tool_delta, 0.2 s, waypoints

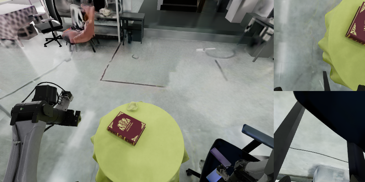R 541 940 100, -4 96 -28, 100 4 1, 71. L -311 536 340, 1 89 46, 100 2 -6, 92. Camera 850, 2 71 71, 100 -2 0

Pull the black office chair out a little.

R492508497494500492499
